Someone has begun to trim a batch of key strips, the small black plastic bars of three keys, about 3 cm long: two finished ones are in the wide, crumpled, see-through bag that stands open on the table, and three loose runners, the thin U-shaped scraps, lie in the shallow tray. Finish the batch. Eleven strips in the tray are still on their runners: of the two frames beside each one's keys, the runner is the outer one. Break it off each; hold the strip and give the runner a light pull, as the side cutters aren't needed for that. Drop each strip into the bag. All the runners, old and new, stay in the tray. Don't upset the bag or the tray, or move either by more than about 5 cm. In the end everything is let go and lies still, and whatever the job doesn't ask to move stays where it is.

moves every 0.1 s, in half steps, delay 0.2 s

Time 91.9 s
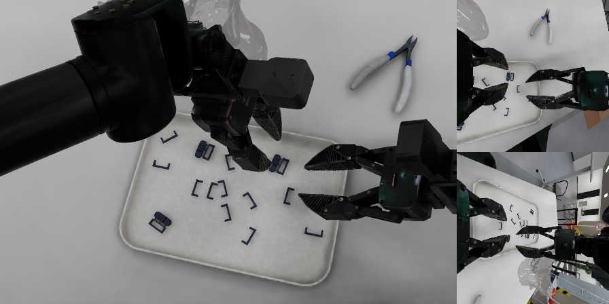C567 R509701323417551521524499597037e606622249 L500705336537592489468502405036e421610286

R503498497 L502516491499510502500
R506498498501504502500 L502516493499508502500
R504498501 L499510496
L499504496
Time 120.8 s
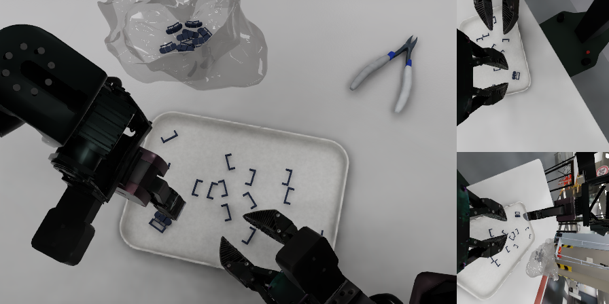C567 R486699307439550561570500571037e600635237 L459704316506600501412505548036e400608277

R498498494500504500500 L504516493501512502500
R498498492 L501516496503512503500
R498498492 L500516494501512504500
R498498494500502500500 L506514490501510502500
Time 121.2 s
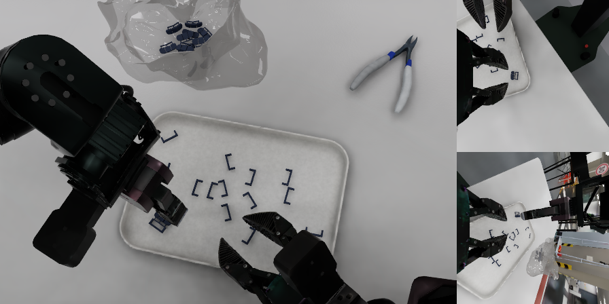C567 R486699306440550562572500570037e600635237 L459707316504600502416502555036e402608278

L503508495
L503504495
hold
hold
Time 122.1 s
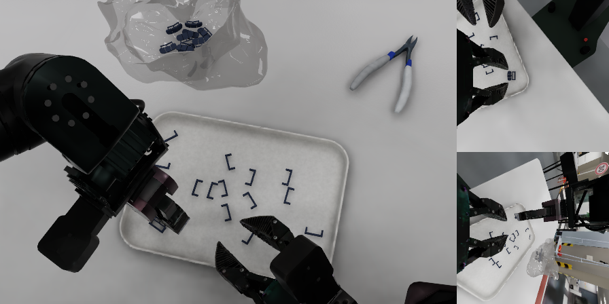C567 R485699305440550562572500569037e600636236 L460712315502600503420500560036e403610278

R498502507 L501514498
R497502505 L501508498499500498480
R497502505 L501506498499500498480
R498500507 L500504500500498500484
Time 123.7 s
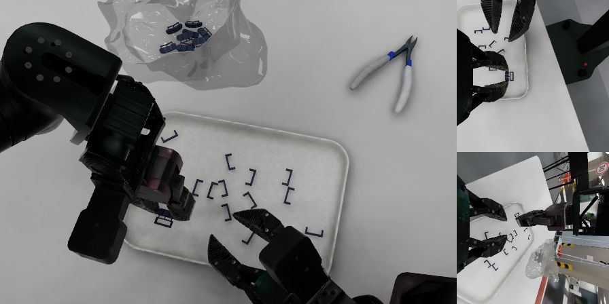C567 R482700308440550562572500569037e597637238 L463709315504600493404506527027e405611278

R494502510 L512496505489466499490
R494502510 L512496507490464501490
R496502509 L512498505489464499490
R496502509 L514498504489466499490
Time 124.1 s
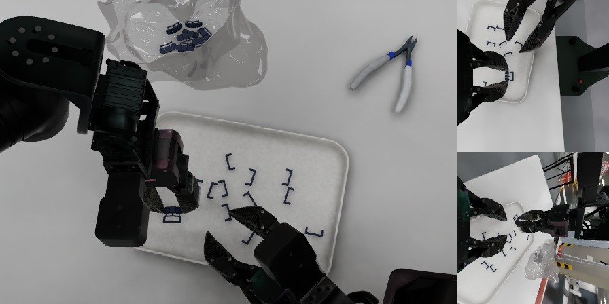C567 R481701309440550562572500569037e596638239 L465708316507599486400507501027e405613278

R496502509 L510498506489466499490
R494502510 L512496505491464498490
R494502510 L512496505489464499490
R494502510 L513496503489466499490
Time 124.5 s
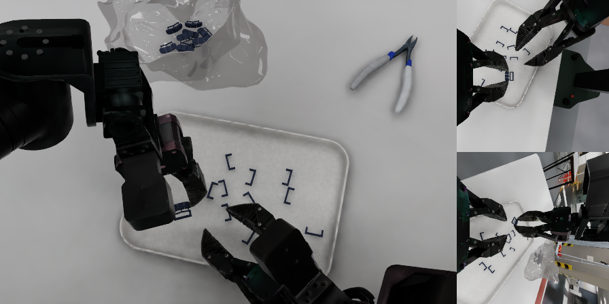C567 R480701310440550562572500569037e594639239 L467707317512598481403507476027e405614277

R497502511 L512496505489466499490e499518488
R497502511 L513496503489466499490e496518487
R496502509 L514496504489464499490
R494502510 L514496504489466499490
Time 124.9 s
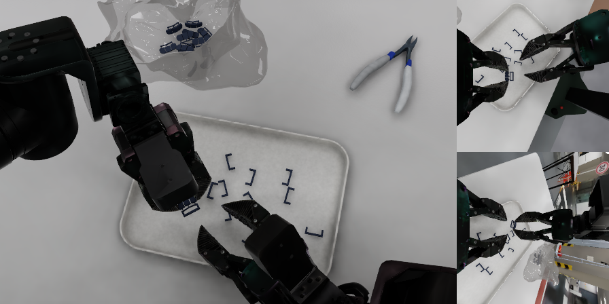C567 R479702312440550562572500569037e593639240 L470706318517596477413504451027e404617275

R494502510 L512496505489466499490
R498500507 L507498502494480500490
R501500504 L502498499499494498490
R501500504
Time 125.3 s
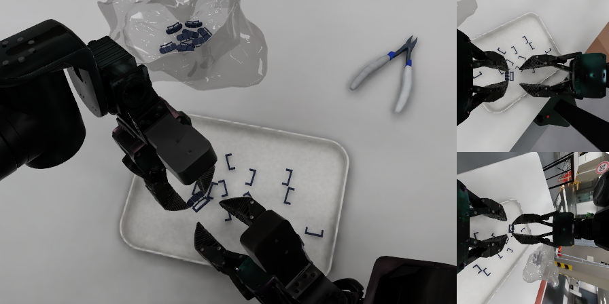C567 R478702313440550562572500569037e592640241 L472706319523594475426500432027e404619274

R501500504
R501500504
hold
hold
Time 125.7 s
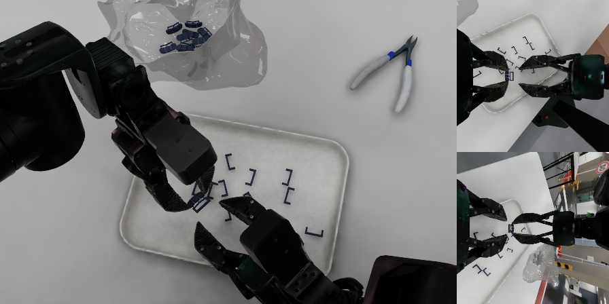C567 R478702313440550562572500569037e591640241 L472706319524594475427500432027e404619273

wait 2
R494502508
R487506514
R488508516
R489508513
R493506510
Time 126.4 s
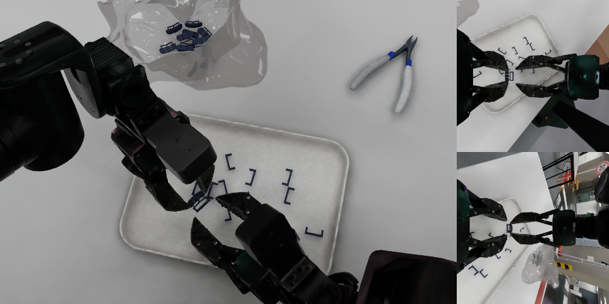C567 R476703315440550562572501569037e590641242 L472706319524594475427500431027e403619273

R494502508
R497502505502500499477
R497500503502500499477
R498502501500500500482
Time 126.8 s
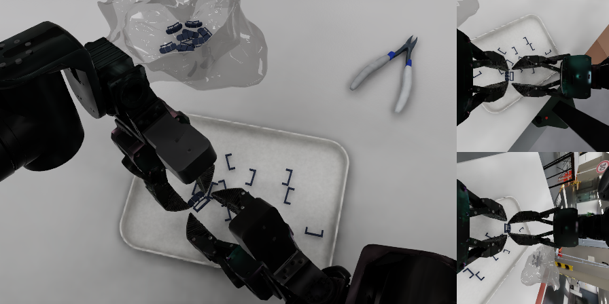C567 R475704317440550562572500569034e588641243 L472706319524594475427500431027e403619273

R500502500500500500491
R505500495500500500491
R508498492500500500490
R511496489
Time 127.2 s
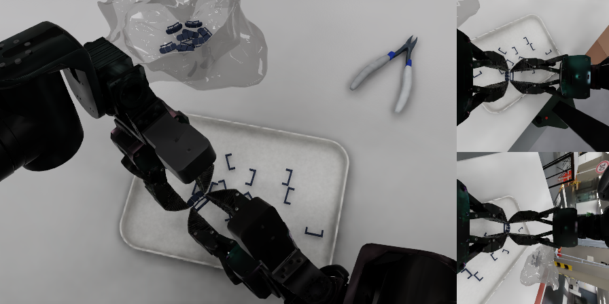C567 R474704317440550563572500569024e587642243 L472706319524594475428500431027e403619273

R514494484
R512498484 L497480511502488501490
R508502485 L497460519506478498490
R507504488 L500448535509476495490
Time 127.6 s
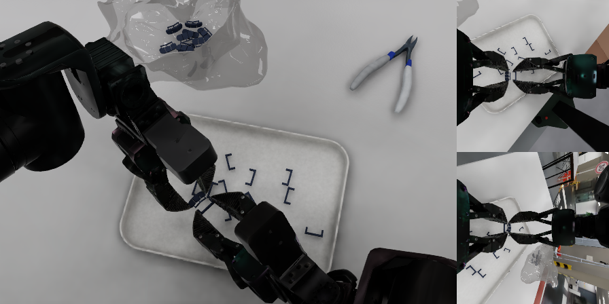C567 R476703315440550563572500569024e590641242 L472705320524594476429500430027e403619273

R509504487 L499448548509474495490
R507504488 L501452549507476496490
R507506488 L499456554507476496490
R507508488 L498458561507474496490
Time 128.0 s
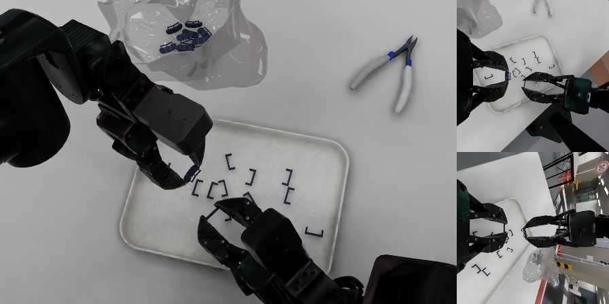C567 R478703314440550563572500569024e591640241 L472697326529594484441505419027e399616271

R507508488 L498460559508476498490
R505510488 L500460558510478497490
R506510490 L501460562509476495490
R507512490 L500462558507476496490
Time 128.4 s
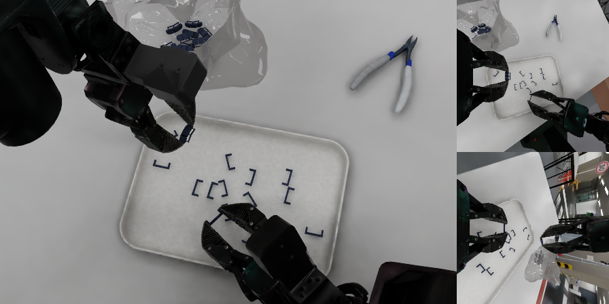C567 R479704312440550563572500569024e592640240 L470688339533594496458511410027e399614273

R507514490 L498466561507476496490
R506514490 L500468566507474496490
R506514490 L499470563507476496490
R504514493 L499476565507476496490
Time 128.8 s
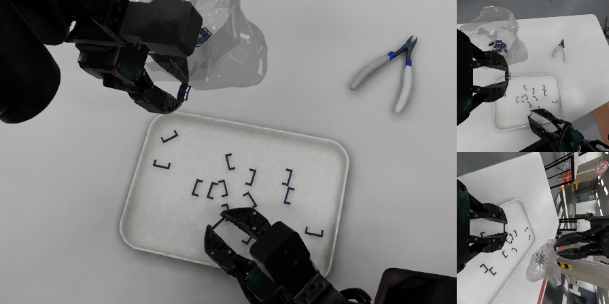C567 R480705311440550563572500569024e593640239 L470682351535594507476516404027e401613275

R505516495 L497484569507474496490
R503516495 L497486565508476498490
R500514494 L496498566508476498490
R500514494 L494506568507476496490e541514513
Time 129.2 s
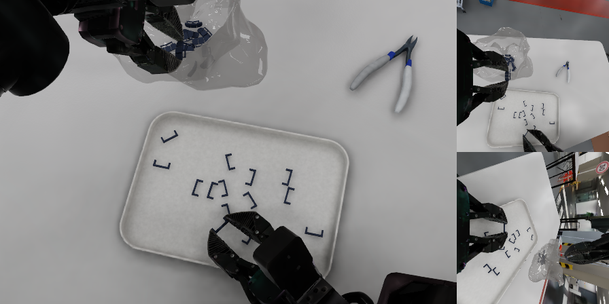C567 R481708310440550563573500569024e593640238 L469678364535592518494522403027e406612278

R500514494 L492512560505476496490
R500510494 L497510534503484497490
R500508494 L498514523504490499490
R499508496 L494520524504488499490
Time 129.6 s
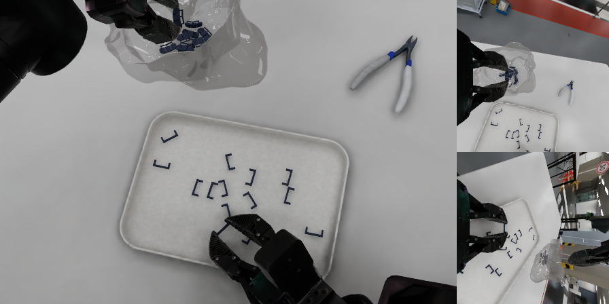C567 R481710310440550563573500569024e592641238 L468679377533590528510526404027e413614281

R499508496 L496522522502488499490
R499506496 L497518518502490499490
R501506496 L498512515502492499490
R501506496 L497512511502494499490
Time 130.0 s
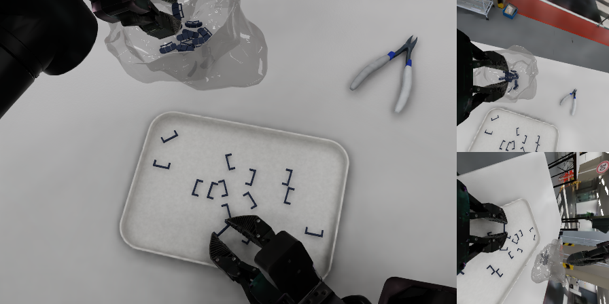C567 R481711310440550563573500569024e592641237 L467682381531589532517528406027e416615282

R498506494 L499510511502494499490
R498504494 L499510511
R499504496 L499510511501496498490
R499504496 L497506511502496499490
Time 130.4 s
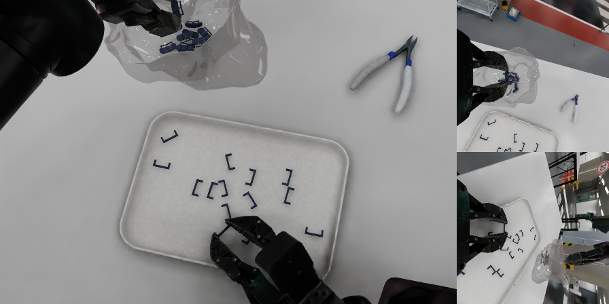C567 R481711310440550563573500569024e591642237 L466685384530589535522530407027e418616282

R499504496 L501504504
L504500501
hold
hold
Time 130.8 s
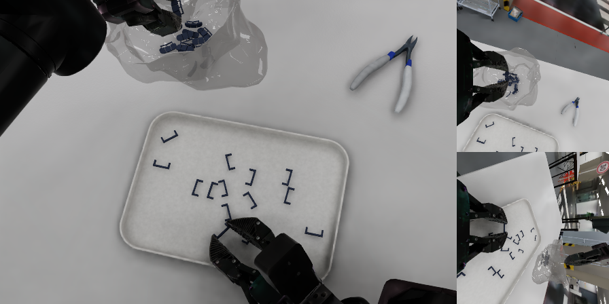C567 R481712309440550563572500569024e591642237 L466686385530588536524530408027e420617282

R500500500500500500514 L501496502500500500514
R500498500500500500514 L501496502500500500510
R510480499499504498511 L496486495501496496508
R518464499498510499505 L492476488500492494500
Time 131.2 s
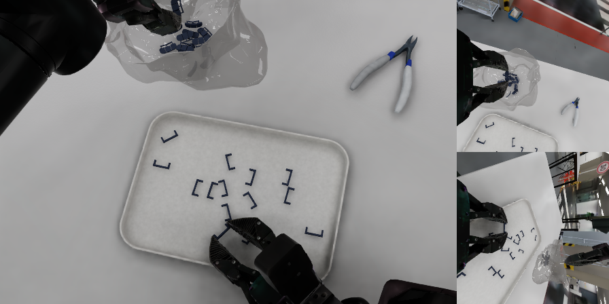C567 R481712309440550563572500569029e592641237 L466685385529588537524530408032e419617282

R538454502498512501500 L487468483502490491500
R554456501498512499500 L488468480502492491500
R554466501497510497500 L489474482502494493500
R552466500499510498500 L486470479502492493500
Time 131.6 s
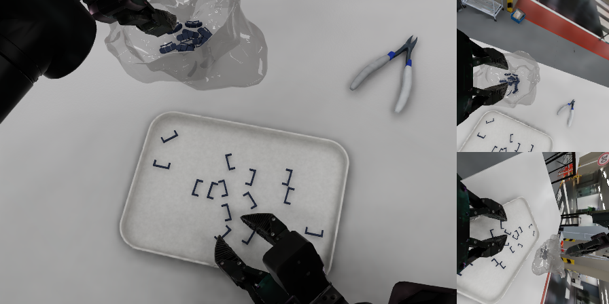C567 R484706309444551565576501565036e595639236 L465681383531587538529530409036e415617280

R562470499499512498500 L482466472502490491500
R558476498498510499500 L483468476502492491500
R558474500498510501500 L483478469502494491500
R565472501498512501500e535468469 L479484462502492491500
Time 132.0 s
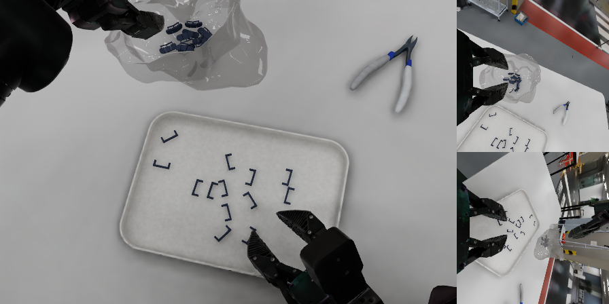C567 R498700309451554569582500558037e604633233 L461674378533585542537529412036e407619275

R560478500498510499500e530472473 L477492463502492493500
R560476500498512499500 L479492462502492491500
R561476502499512496500 L479494460500492492500
R554476499499510498500 L478494465500492494500
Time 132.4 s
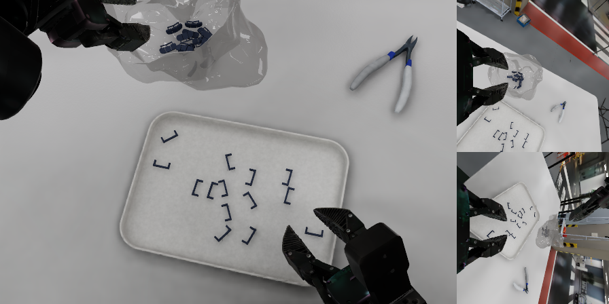C567 R510695308457555571586501551037e611627228 L457671371535582545543528414036e400621269

R531484500 L490496478501496496500
R527490501499504498500 L491498482501496496500
R529488500498506499500 L488500480501496496500
R529486500 L486500481501496496500
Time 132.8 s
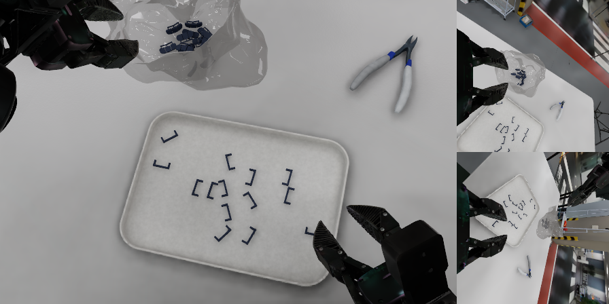C567 R519692308462556573589500546037e615621226 L453670366536581547548527417036e396624263

R523488500500504500500 L489500484
R519492501 L492500486499496498500
R515492502 L492500488
R515492502500502500500 L495498489501498498500
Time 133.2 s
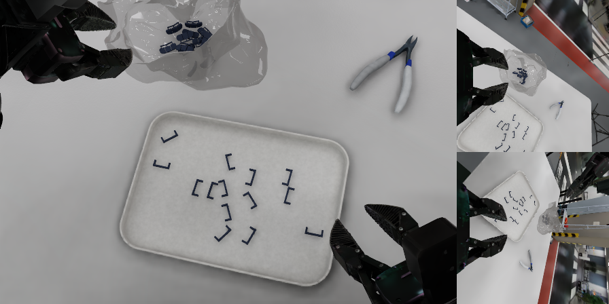C567 R524690308464557574590500543037e618617225 L452670363537580548551526418036e394625260

R515492500500504500500 L493498491
R515492500 L495500489499498498500
R510494499 L496500493
R504496501 L497500497
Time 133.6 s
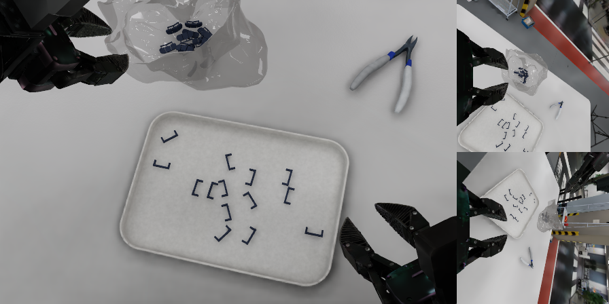C567 R527689308466557575591500542037e619615224 L450670360537579549553526419036e393626257

hold
hold
hold
hold
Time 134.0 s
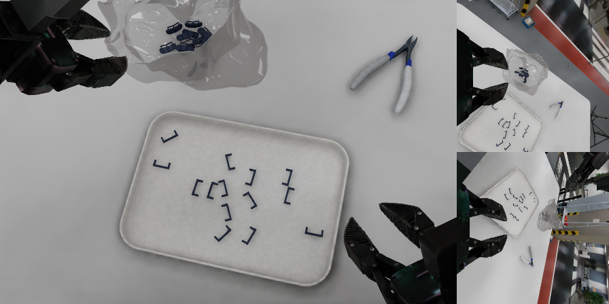C567 R528688308466557575591500541037e620614223 L450670360537579549553525419036e392626257

hold
hold
hold
hold
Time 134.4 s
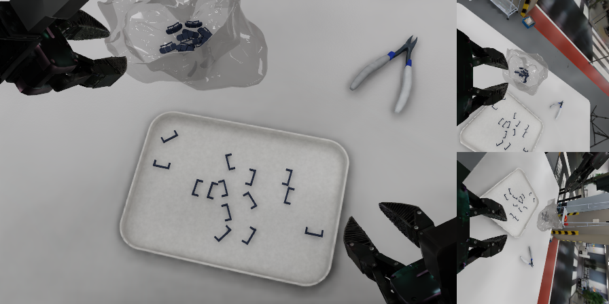C567 R528688308466557575591501541037e620614224 L450670360537579549553525419036e392626257

hold
hold
hold
hold
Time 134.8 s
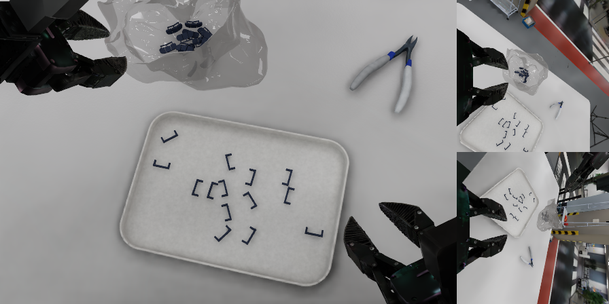C567 R528688308466557575591501541037e620613224 L450670360537579549553525419036e392626257

hold
hold
hold
hold
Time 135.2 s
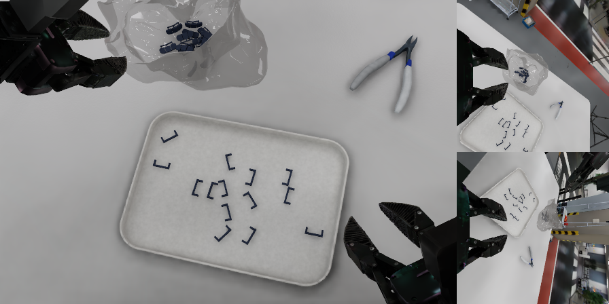C567 R528688308466557575591501541037e620613224 L450670360537579549553525419036e392626257

done
